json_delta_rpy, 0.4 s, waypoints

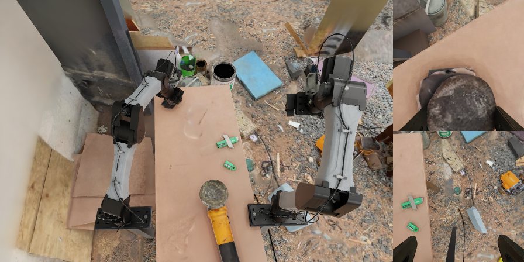R 277 -340 311, 46 0 -89, -1 -100 -1, 92. L 544 112 35, 32 -20 -92, -48 -88 2, 73. Camera -167 -8 967, 49 1 -87, -2 -100 -2

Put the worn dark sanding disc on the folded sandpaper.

{"right": {"position": {"x": 0.1, "y": 0.1, "z": 0.2}, "rotation": {"roll": 0.0, "pitch": -0.1, "yaw": 0.0}}, "left": {"position": {"x": 4.3, "y": 17.2, "z": 1.0}, "rotation": {"roll": 1.2, "pitch": -0.9, "yaw": 2.0}, "grip": 0.57}}
